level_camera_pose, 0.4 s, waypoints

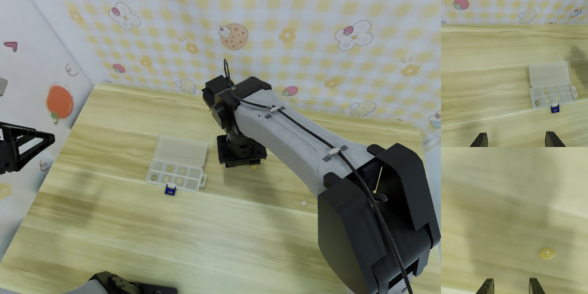R 18 567 221, 1 100 -4, 100 -1 9, 30. L -341 363 198, 40 72 57, 91 -22 -35, 49. Camera 615, -5 91 42, 100 6 0
R505642305501600496600499509030 L415591300540572557591478465049

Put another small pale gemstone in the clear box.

R513646306501600499599500515030 L415591300540572558591478465048
